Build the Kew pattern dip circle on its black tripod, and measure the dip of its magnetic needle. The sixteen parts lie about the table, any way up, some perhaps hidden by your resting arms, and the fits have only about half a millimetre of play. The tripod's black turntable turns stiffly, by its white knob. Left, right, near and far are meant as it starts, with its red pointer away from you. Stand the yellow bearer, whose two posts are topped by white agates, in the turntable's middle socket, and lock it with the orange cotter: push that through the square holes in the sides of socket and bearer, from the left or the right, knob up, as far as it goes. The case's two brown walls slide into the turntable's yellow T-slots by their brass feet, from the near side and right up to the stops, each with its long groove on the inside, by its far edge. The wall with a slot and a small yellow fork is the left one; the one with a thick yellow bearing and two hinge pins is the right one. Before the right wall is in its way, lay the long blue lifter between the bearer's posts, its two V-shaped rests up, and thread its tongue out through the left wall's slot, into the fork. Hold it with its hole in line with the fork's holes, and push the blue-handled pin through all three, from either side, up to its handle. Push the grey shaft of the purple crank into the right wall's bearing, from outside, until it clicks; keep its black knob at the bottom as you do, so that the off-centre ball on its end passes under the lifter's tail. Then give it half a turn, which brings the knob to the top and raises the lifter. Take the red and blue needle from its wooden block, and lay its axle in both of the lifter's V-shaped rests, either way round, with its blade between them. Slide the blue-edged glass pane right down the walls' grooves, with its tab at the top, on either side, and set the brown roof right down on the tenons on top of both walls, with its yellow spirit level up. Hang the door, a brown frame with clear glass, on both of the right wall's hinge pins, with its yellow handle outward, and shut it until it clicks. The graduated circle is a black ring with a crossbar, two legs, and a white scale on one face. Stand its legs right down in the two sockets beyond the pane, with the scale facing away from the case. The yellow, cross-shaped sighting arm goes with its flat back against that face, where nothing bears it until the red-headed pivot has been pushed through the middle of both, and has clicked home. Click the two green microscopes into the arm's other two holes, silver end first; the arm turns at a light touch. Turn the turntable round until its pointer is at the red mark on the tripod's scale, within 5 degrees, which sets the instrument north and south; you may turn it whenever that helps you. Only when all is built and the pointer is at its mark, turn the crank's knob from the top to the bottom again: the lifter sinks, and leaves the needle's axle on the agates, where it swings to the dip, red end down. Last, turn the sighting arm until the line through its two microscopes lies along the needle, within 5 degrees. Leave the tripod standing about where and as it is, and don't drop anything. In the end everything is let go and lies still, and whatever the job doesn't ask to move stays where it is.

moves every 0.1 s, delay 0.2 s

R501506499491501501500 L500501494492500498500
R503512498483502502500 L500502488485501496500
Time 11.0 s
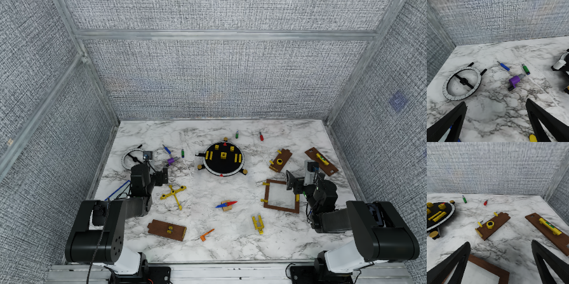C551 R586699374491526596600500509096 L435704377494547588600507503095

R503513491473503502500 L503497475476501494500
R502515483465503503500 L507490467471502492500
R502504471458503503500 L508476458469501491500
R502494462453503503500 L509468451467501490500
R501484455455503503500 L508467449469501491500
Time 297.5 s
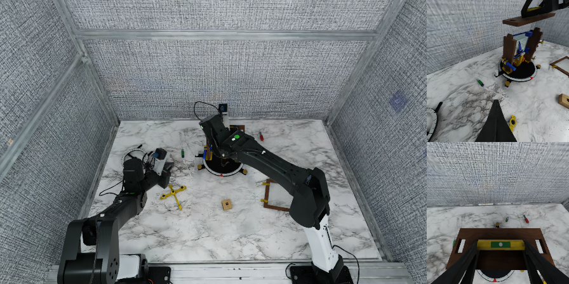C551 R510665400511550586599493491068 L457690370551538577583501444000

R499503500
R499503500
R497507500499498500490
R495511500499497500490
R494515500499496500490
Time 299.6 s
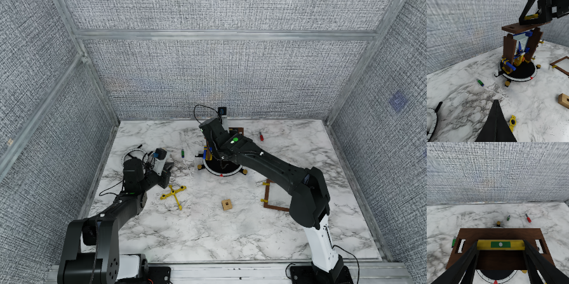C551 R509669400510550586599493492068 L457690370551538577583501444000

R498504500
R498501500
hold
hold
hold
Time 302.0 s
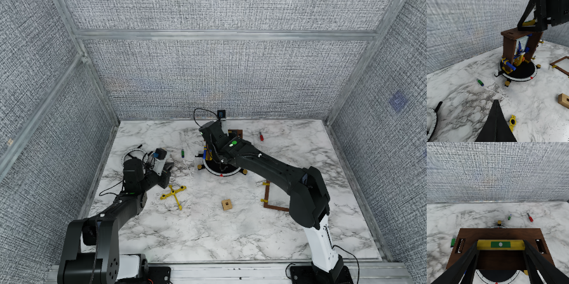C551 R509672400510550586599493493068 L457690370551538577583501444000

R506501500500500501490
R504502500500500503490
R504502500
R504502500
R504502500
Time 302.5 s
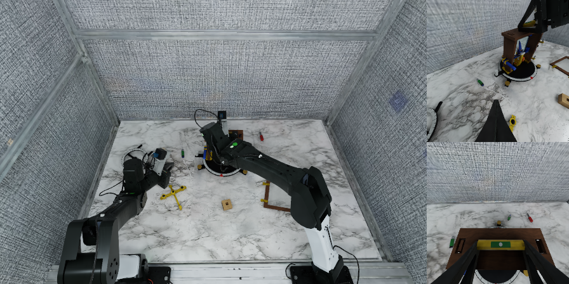C551 R509673400510548587600493493068 L457690370551538577583501444000

R504503500
R504503500
R503503500
R503503500
R502503500
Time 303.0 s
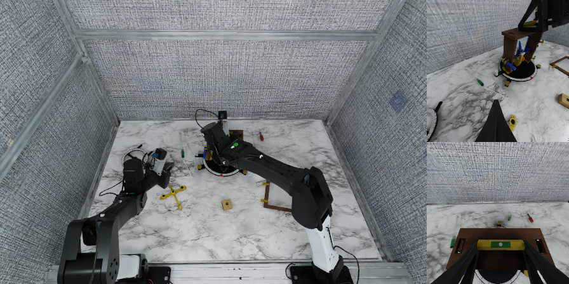C551 R510672400509548587600494493068 L457690370551538577583501444000

R502503500
R502504500
R501504500
R501504499
R501504500
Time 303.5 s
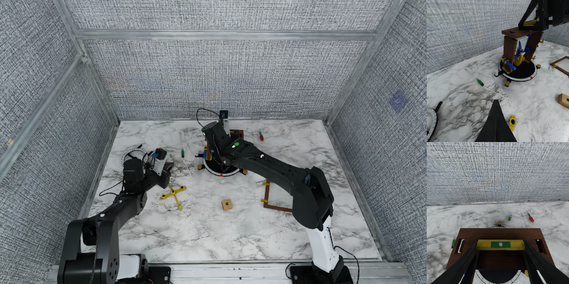C551 R510672400508549587600496493068 L457690370551538577583501444000

R501504500
R500503500
R500500500500500500490
hold
hold
hold
R501493501502501500490
R501485501504501500490
R501486501504501500490
R501486501504501501490
R501486501504501501490
R501486501504501501490
R501486501504501500490
R501486501504501501490
R501494501502500500490
R500501500500500500490
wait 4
R499514500495498496490
R499528499490495492490
R504531496489495491490
R507534493489496491490
R508532495491497493490
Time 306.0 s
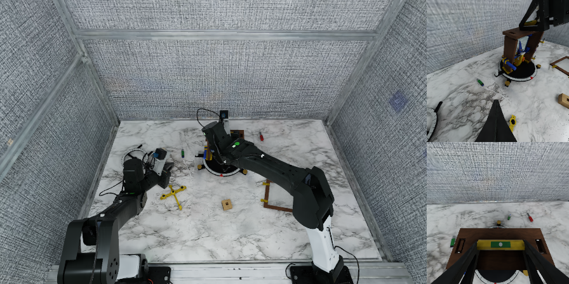C551 R510672400508550586600494493068 L457690370551538577583501444000

R509531496491497494490
R505531495491497494490
R502532494490496495490
R497534489490496496490
R493537484489495497490
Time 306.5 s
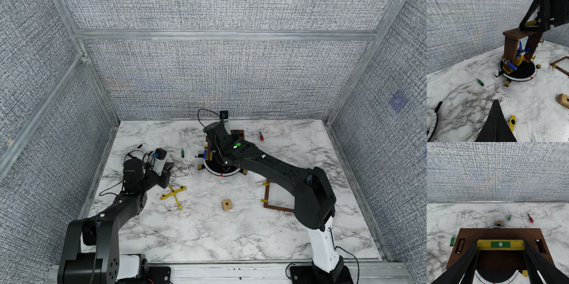C551 R510673400507549587600494496068 L457690370551538577583501444000

R499532490491498499490
R506527497493500501490
R506515501496501501490
R503499503500500500490
R502499502
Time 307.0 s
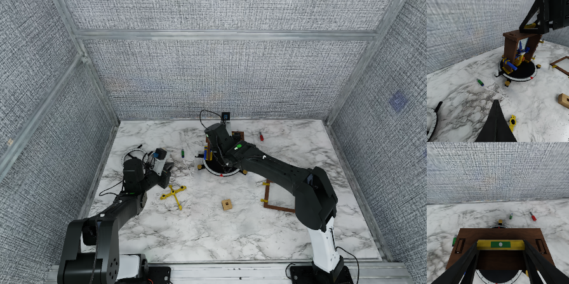C551 R511674400505550587600499495068 L457690370551538577583501444000

R501500502
R501500502
R501500502
R501500502
R501500502
R501500502
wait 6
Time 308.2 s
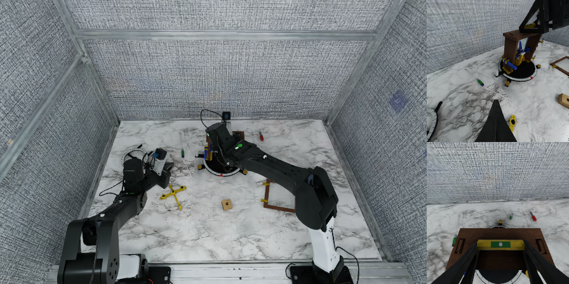C551 R511674400505550586600499495068 L457690370551538577583501444000

R506510499499502496490
R511521498497502493490
R511526497495502492490
R512531496494502491490
R512533495493501490490
R512535494492501490490
R512530496494502491490
R511525497496502492490
R505512498499501496490
R498500499502500500490
R498500499502500500520
R499501499502500500520
R499501499502500500518
R498501498
R497501498
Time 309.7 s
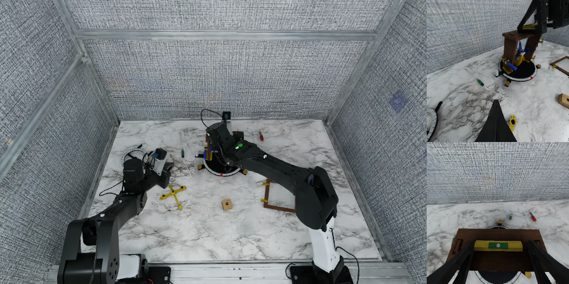C551 R511674401505550586600498495085 L457690370551538577583501444000

R497501497
R498497493501501500500
R500494488500501500500
R500484485
R498474482500501502500
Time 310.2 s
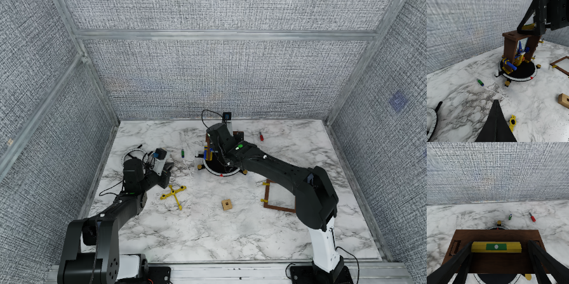C551 R512675401506549587600498494085 L457690370551538577583501444000

R502471475497498495500
R507469470495495489500
R529489469485491477476
R548510470477488467476
R560525469470484461485
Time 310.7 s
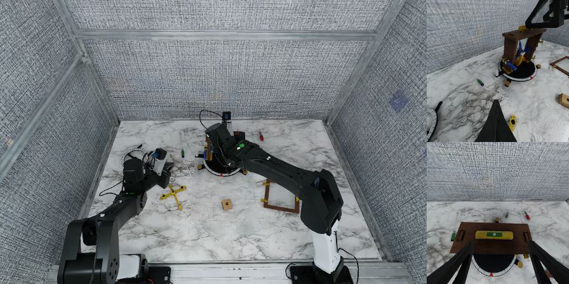C551 R513669395508551586600491496081 L457690370551538577583501444000

R566535467465482459500
R566538461461479459500
R562536456459476462500
R561535451457474466500
R562534448455474469500
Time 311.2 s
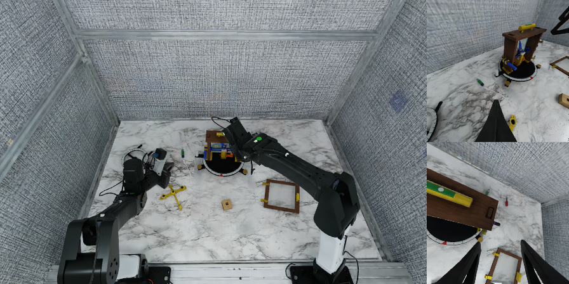C551 R538677385524572565582449525062 L457690370551538577583501444000

R561534445453473473500
R559534443451473477500
R555532443453474482500
R550529445455477487500
R541524449460480492500
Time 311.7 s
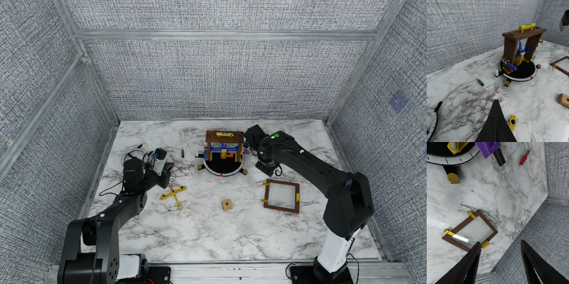C551 R563690370538586533551451571062 L457690370551538577583501444000

R534520454464482495500
R526521458467485497500
R522523462468488498500
R517520466473490499500
R515518468475492500500
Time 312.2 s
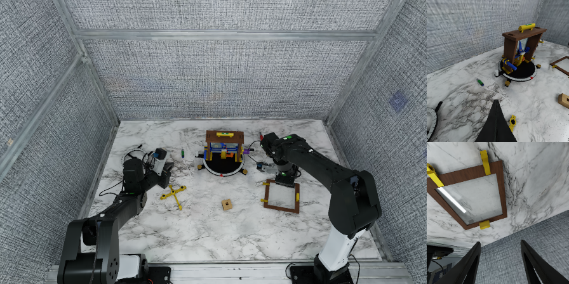C551 R577698359543590509534475591062 L457690370551538577583501444000

R513516470478494500500
R512514472480495500500
R508509478484495500500
R504505482488496500500
R501502485490497500500
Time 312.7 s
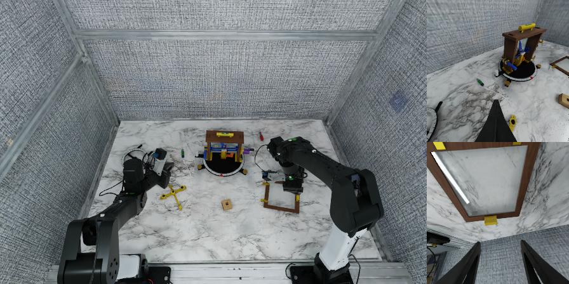C551 R583702354543590499526489596062 L457690370551538577583501444000

R500502485491498500500
R500502485492499500500
R500502485492500500500
R500502485492500500500
R500502486492500500500
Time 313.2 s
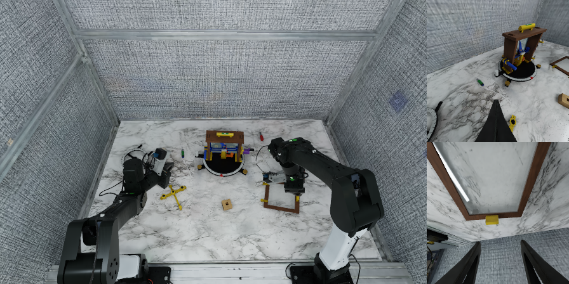C551 R583703353544590498523492597062 L457690370551538577583501444000

R500502486492500500500
R501502488493500500500
R500502491495500500500
R500502495496500500500
R500502498
hold
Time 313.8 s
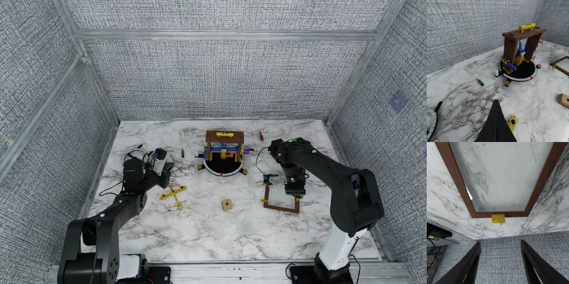C551 R583703350543590493523497597062 L457690370551538577583501444000

hold
R500499502
R500499502
R501509504
R502518505
R503526504
R504530503
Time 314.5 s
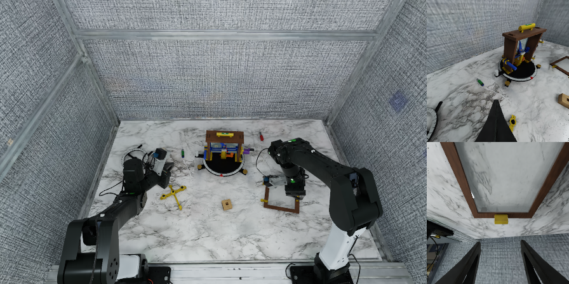C551 R583704349544590490522500597062 L457690370551538577583501444000

R505526505
R505522508504500499500
R504516507504500500500
R503512504503501500500
R503507503
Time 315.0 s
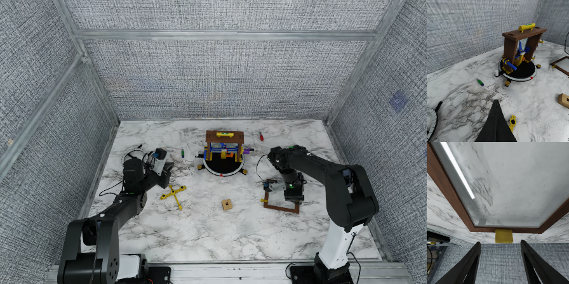C551 R585713348544589488522502597062 L457690370551538577583501444000

R503505504
R502504504
R502504503
R502504502
R503503502
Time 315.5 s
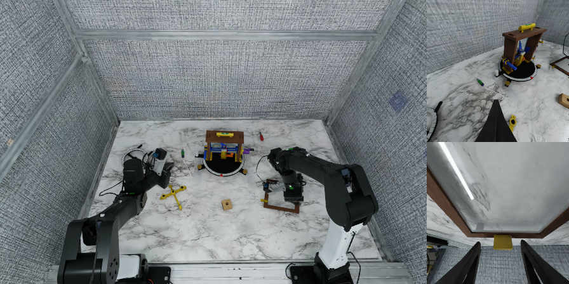C551 R585715348544589489522501597062 L457690370551538577583501444000

R502502502
R502501502
R501501502
hold
hold
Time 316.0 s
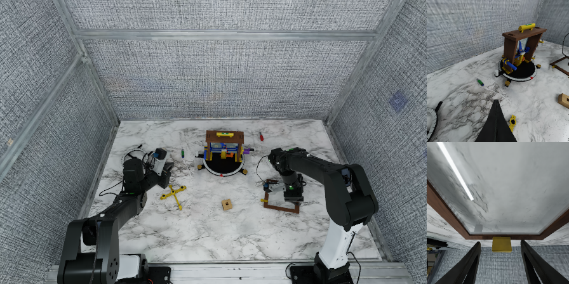C551 R585716349543590490523500597062 L457690370551538577583501444000

hold
hold
R500499500500500500460
R500499500499500500460
R500499500499500500469
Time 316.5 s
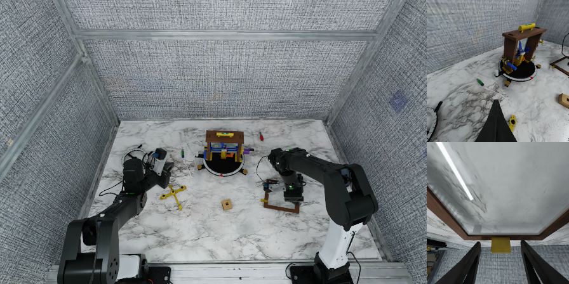C551 R585716349544589490523499597054 L457690370551538577583501444000

R500499499500500500486
R500499499500500500486
R500499499500500500486
R499492502501500501490
R498484505503499501490
R499480503502499501490
R499477501501499501490
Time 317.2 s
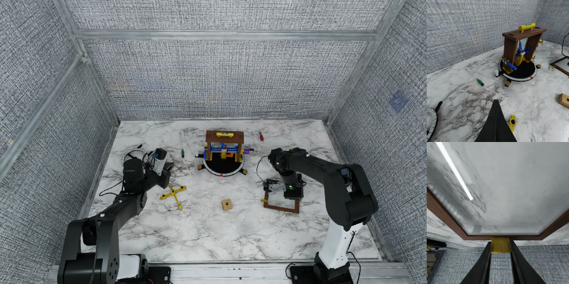C551 R586716349544589490523499597028 L457690370551538577583501444000

R500472497
R501467495500500500490
R491461500507505504490
R481457506513510508490
R467468514524520515490
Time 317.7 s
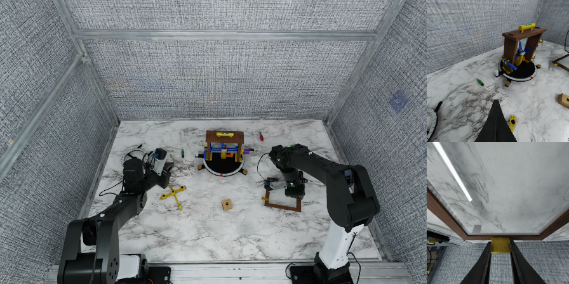C551 R586710349544589489523500597028 L457690370551538577583501444000

R457481520532528520490
R448491524536533526490
R443495529539537531490
R439493533538538536490
R436487537538539541490
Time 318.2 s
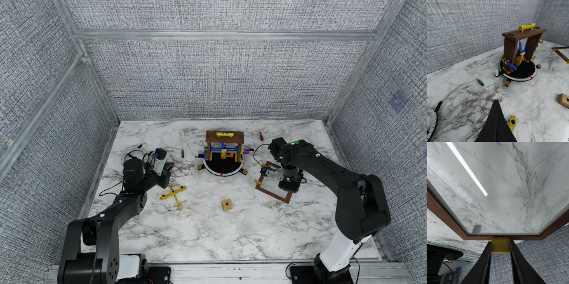C551 R575703353529595505548480585028 L457690370551538577583501444000

R432481539536538546490
R430476539534537550490
R429470537531534554490
R428463536529532557490
R427456534526529561490
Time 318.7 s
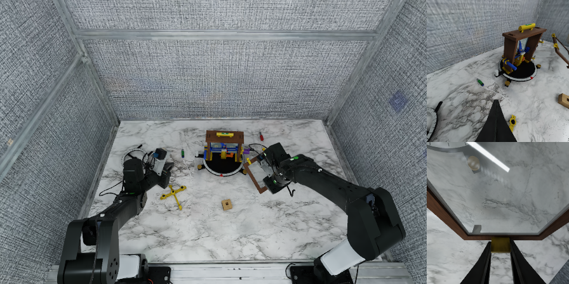C551 R557705359499595532587485547028 L457690370551538577583501444000

R426448532524526564490
R426449527519521567490
R427449523515518568490
R430441517511512570490
R431432512510508571490
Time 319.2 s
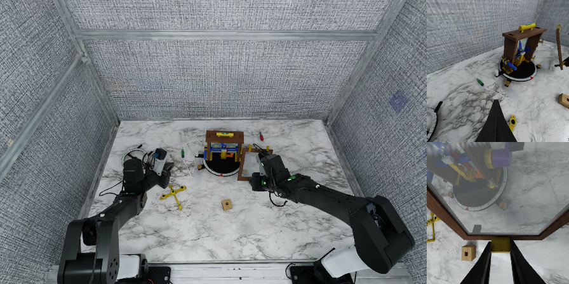C551 R537704364464577553593534513028 L457690370551538577583501444000

R437432505507503569490
R442433498506498566490
R451437494505495559490
R458438491505493552490
R465440490506492545490
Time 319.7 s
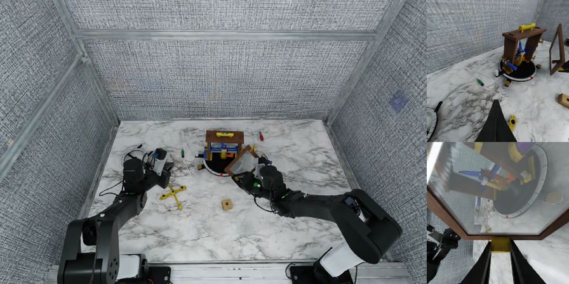C551 R518700364432544559553585497028 L457690370551538577583501444000

R471442490507491540490
R474446498510493533490
R476448506512494528490
R477453510513495521490
R478455511514496517490
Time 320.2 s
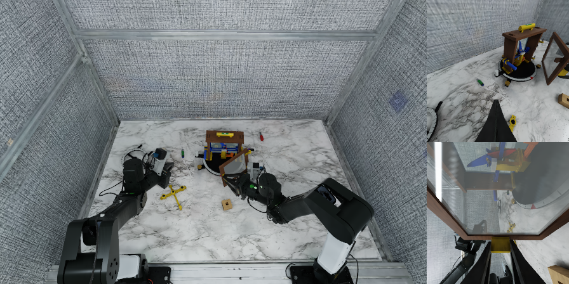C551 R508696362419520555517598490028 L457690370551538577583501444000

R485462508513497513490
R491472504512499509490
R494474501511499508490
R494473501510498508490
R494472501510498507490
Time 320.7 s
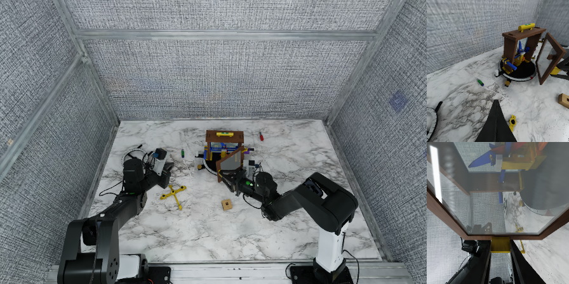C551 R504695366417512555509599492028 L457690370551538577583501444000

R494472500510498507490
R493472500510498507490
R493472500510498507490
R494472501509498507490
R495473501509499507490
R496475501509499506490
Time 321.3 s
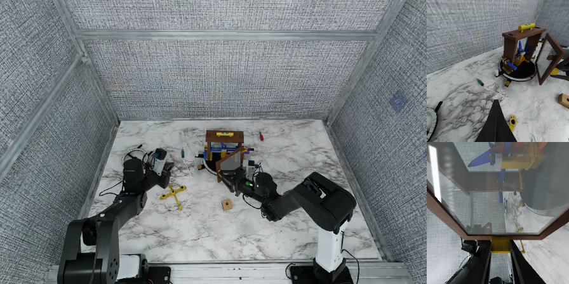C551 R504695366417511555509599493028 L457690370551538577583501444000

R498480500507500505490
R500488499504500503490
R501493499503500502490
R501495500
R501496500
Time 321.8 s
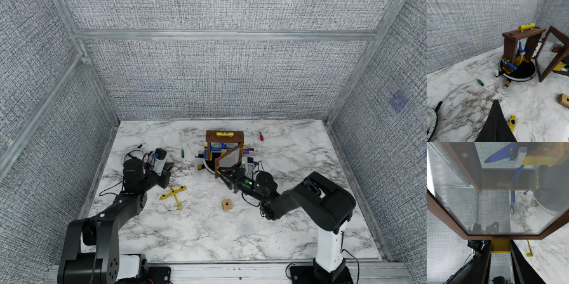C551 R502689366416504554504600499028 L457690370551538577583501444000

R501498499
R501504500
R501507500498501498490
R501507500497500498490
R501507500497500498490
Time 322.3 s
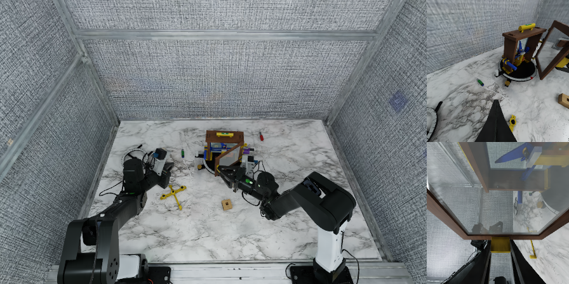C551 R502686366416499554501600503028 L457690370551538577583501444000

R501507500497500498490
R501507499497500498490
R501506499
R501504499
R501502499
hold
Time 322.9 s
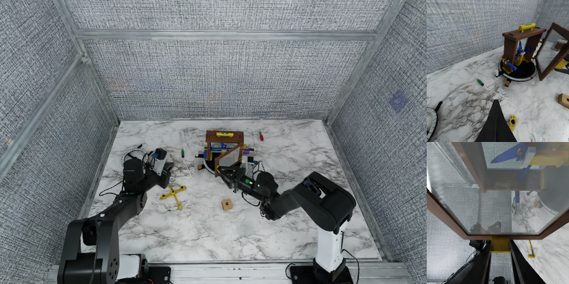C551 R502688366416501554502600501028 L457690370551538577583501444000

hold
hold
R500497500
R500497500
R500497500
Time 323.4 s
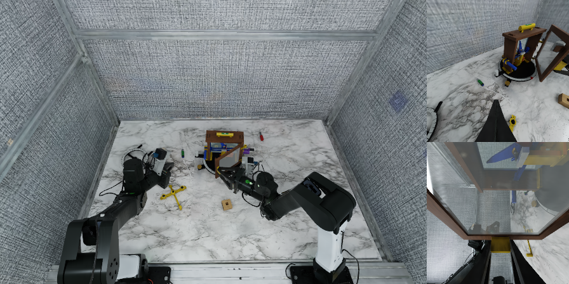C551 R503689366416503554503600500028 L457690370551538577583501444000

R502497504501501501490
R504498508501502501490
R500498504501501501490
R496497500501499501490
R496497500
R496498501
R497498503
R496498503
R496498504
R496498504
R495498504
R495498505501500502490
R495498505
R496501504
R497504502
R498504501
R499502501
hold
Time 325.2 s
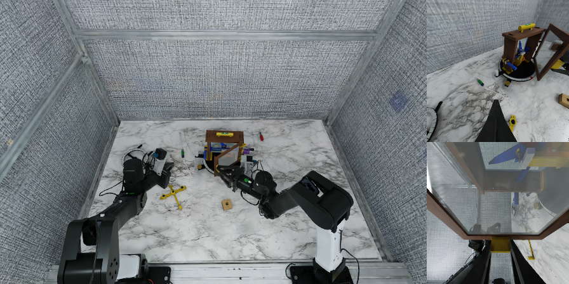C551 R502688368416501554502600501028 L457690370551538577583501444000

hold
R499500500
hold
hold
hold
